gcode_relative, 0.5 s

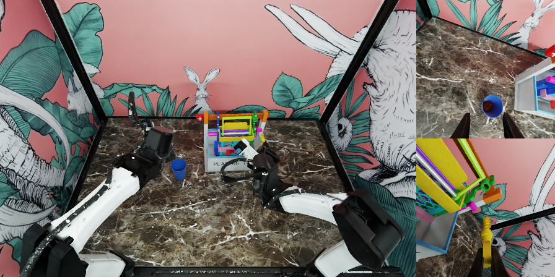R 397 -169 212, 96 -23 -14, 2 -47 88, 7. L 358 201 245, 78 8 -62, 26 -94 21, 35. Camera -136 48 887, 64 -1 -76, 0 -100 1

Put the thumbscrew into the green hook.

T1 G91 G1 X15.1 Y5.4 Z-5.8 A-17.9 B-1.8 C1.0 S0.0
T2 G91 G1 X0.0 Y0.0 Z0.0 A0.0 B0.0 C0.0 S35.7
